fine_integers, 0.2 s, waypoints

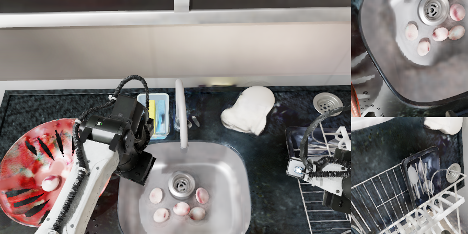R 276 -283 313, 47 -3 -88, 85 -26 46, 56. L 349 120 161, 7 -10 -99, -40 -91 6, 61. Camera 77 19 912, 49 0 -87, -2 -100 -1
27583,-28266,31252,22070,16821,5247,5569,34859,12001,16134,29941,-6223,1369,6149

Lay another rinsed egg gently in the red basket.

27473,-28240,31359,22093,16802,5240,5600,34998,9297,11985,30097,-6231,2460,6202
